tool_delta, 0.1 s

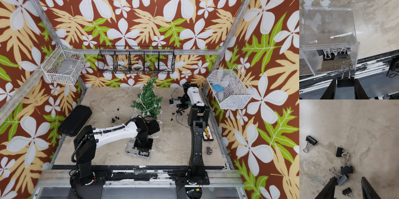R 239 844 599, -26 96 -3, -8 1 100, 41. L -22 794 246, 11 97 -22, 97 -16 -20, 25. Camera 891, 0 77 64, 100 0 0

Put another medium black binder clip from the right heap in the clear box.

R499497516503499491501 L503496519506493487486
